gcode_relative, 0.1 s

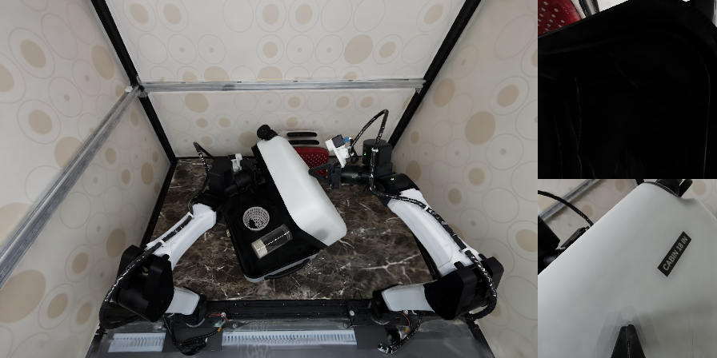R 332 -79 353, 35 90 -28, 77 -44 -46, 0. L 389 66 323, 66 -75 -9, 10 -3 99, 0. Camera -131 69 870, 64 -1 -76, -1 -100 0

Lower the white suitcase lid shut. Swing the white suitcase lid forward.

T1 G91 G1 X-1.3 Y4.3 Z-0.4
T2 G91 G1 X-0.9 Y3.6 Z-1.3 A0.1 B0.4 C0.1 S0.0
